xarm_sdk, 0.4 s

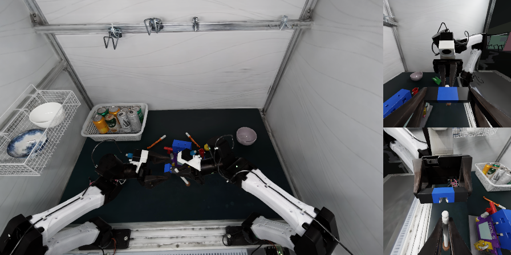R 172 -17 257, 2 93 -38, 100 -4 -3, 9. L 171 32 292, -1 -100 10, -100 1 -1, 72. Camera -138 -58 879, 65 -1 -76, -2 -100 -1
right.set_servo_cartesian([171.6, -16.9, 256.7, -175.2, -67.8, 83.5])
right.set_gripper_position(89)
left.set_servo_cartesian([171.2, 31.7, 291.7, -3.0, -84.4, 92.6])
left.set_gripper_position(686)

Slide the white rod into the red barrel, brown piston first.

right.set_servo_cartesian([170.3, -21.1, 266.0, -179.1, -68.6, 87.2])
right.set_gripper_position(0)
left.set_servo_cartesian([171.0, 37.2, 282.4, 4.6, -85.4, 85.1])
left.set_gripper_position(584)
